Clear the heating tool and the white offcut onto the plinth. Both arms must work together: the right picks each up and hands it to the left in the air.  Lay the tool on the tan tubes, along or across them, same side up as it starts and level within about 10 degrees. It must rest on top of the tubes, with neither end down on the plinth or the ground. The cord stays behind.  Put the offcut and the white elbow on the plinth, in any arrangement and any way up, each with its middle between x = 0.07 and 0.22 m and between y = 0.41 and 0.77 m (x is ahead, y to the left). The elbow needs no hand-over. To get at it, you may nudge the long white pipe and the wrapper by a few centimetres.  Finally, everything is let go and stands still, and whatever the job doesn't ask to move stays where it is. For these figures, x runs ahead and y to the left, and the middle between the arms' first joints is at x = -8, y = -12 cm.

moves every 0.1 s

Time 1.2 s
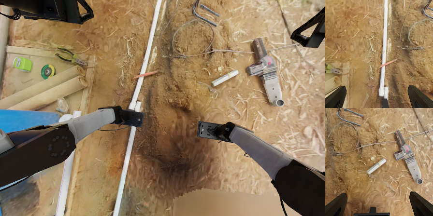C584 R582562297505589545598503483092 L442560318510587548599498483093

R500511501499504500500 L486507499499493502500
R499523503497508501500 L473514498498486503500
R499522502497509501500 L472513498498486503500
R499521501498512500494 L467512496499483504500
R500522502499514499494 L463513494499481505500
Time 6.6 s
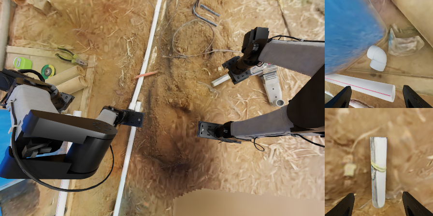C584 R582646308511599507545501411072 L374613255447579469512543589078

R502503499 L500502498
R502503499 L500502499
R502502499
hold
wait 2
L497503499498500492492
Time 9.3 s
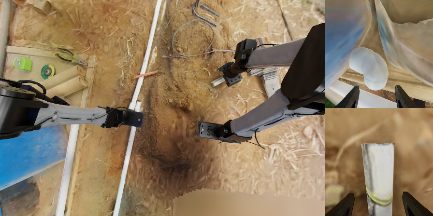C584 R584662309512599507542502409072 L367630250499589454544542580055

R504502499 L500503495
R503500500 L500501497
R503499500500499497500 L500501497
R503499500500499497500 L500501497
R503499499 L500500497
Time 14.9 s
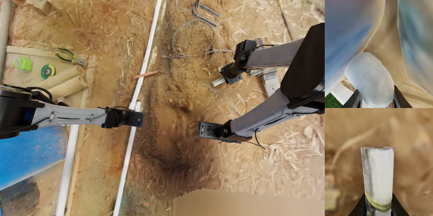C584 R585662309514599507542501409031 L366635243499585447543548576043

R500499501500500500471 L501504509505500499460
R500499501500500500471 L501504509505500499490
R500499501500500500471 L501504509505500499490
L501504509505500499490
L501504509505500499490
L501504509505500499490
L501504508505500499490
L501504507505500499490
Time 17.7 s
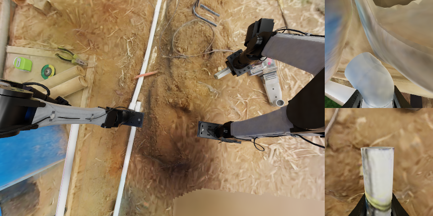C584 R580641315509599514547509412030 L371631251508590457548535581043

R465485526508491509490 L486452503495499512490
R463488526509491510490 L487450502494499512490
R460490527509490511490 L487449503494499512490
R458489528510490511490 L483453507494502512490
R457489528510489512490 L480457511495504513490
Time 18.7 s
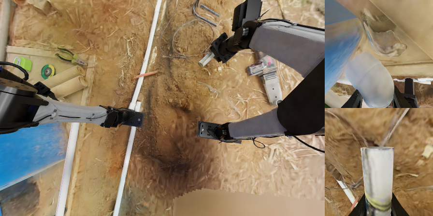C584 R552630331481592534561538430030 L365615265500592460552534579043

R453492517507489512490 L476482522495510508490
R453494514505488512490 L477482523495511508490
R453494513504488512490 L478482523496511508490
R452494511504488512490 L480482523496511507490
R451496508504488512490 L480482524496510507490
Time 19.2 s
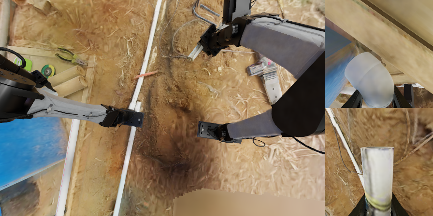C584 R535623337463584540564554446030 L359615278494593464561532573043

R451497506503488512490 L481483525496510508490
R451496504502487512490 L483483525496510508490
R452494503502487512490 L484482525496510508490
R452494502502487512490 L484482526497510508490
R451493499502486513490 L486482526497510507490
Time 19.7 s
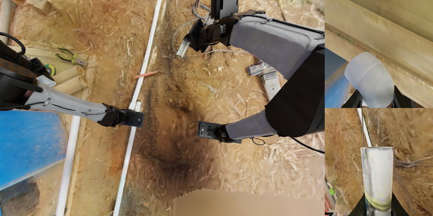C584 R518616338446575539564566461030 L356615292489594469570530565043

R451494497502486512490 L488482527496509507490
R452494495501486512490 L488483527496509508490
R453493493501486512490 L489483528497509508490
R453492491501486512490 L490483527497509508490
R454492490500486511490 L491482526497509508490
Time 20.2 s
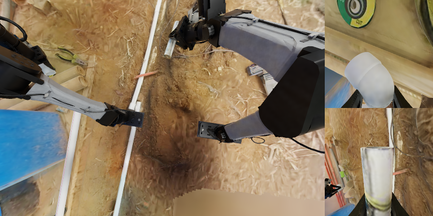C584 R502609337432565534560576476030 L355615305486595473576528558043

R454492488500485511490 L492487525497508508490
R456492488500485511490 L493491522497507508490
R459494487500486510490 L493494519497507508490
R469499490499489508490 L492491511497505508490
R474500490498490507490 L489492505497503509490
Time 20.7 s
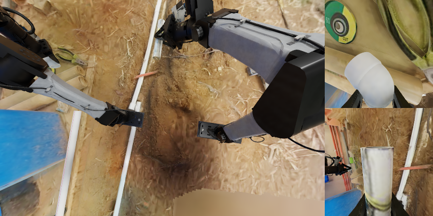C584 R487602332419554524553584489030 L358618315485596475582526551043

R477502491498491506490 L487493500497501510490
R477502491499492506490 L488495498497501509490
R478502491498492505490 L491498494495501508490
R482505492497493504490 L493499492494501507490
R484506494497494503490 L493498491494500507490
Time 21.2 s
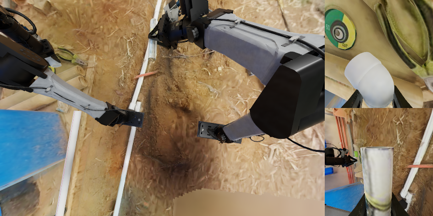C584 R481598329415549518549587495030 L356621317483596478582526551043

R486507494497495503490 L493497492494500507490
R485507495498495503490 L493497492494500507490
R485507495498495503490 L493497492494500507490
R487508495498495503490 L493496492494501507490
R489509497497496502490 L493494492494501507490
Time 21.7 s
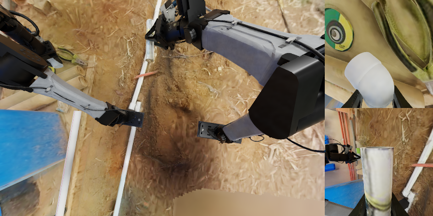C584 R479597327413546515547588498030 L356623317483596478582526551043

R491510498497497501490 L493492492494500507490
R492511499497497501490 L492491492494500507490
R493511498497498501490 L492491492494500507490
R493512498497498501490 L492491492494500507490
R493512498497498500490 L492490493494500508490
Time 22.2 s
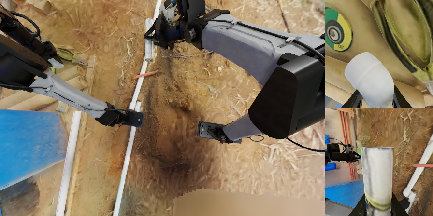C584 R478596327412546515546589498030 L356624317483596478582526551043

R493512498496498500490 L492490492494500508490
R494512498496498500490 L492490492494500508490
R494512498496498500490 L492490492494500508490
R494513498497498500490 L492490492494500508490
R494512499497498500490 L492490492494500508490
R494512499497498500490 L492490492494500507490
R494512498497498500490 L492491493495500507490
R494512498497498500490 L493491494496500506490
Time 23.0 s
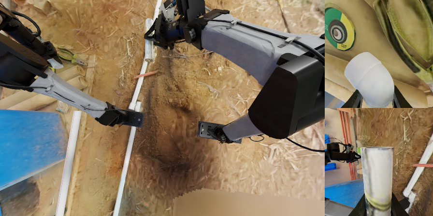C584 R478596327412546515546589498030 L356623316481595475582529549043

R494512499497498500490 L494492494497500505490
R494512498497498500490 L495492495497500504490
R494512499497498500490 L495492495497500504490
R494512498497498500490 L495492496498500504490
R494512498497498500490 L495492496498500504490
R494512498497498500490 L495492495497500504490
R494512498497498500490 L495492495497500504490
R494512498497498500490 L495492496498500504490
R494510499497498500490 L495492496498500504490
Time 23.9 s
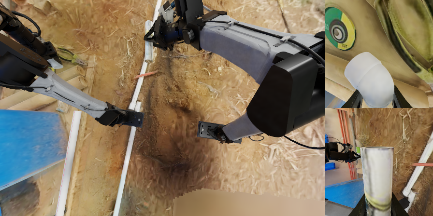C584 R477599327413547513547588497030 L356623316480595475582530549043

R496506500 L495492495497500504490
R498501500 L495492495497500504490
L495492496498500504490
L495492496498500504490
L493499494497500505490
L491506493497500506490
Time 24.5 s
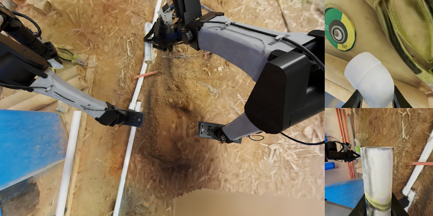C584 R477600327412547512547588496030 L355624316480595475582530549043

L491511492496500505490
L491512491496500505490
L491511492496500505490
L493512491495500504490
L493512491495499503490
